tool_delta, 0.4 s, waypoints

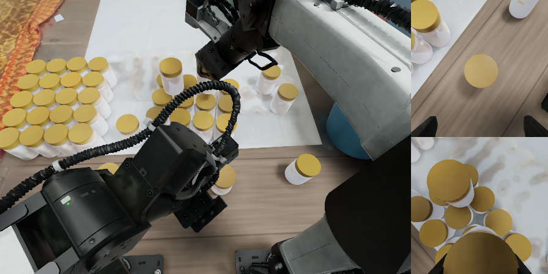R 18 345 364, -40 83 38, 68 -1 74, 55. L 4 397 107, 44 83 35, 62 0 -78, 83. Camera 550, 2 89 46, 100 -2 0

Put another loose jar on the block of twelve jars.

R506496524503502498488 L499503538503502496501
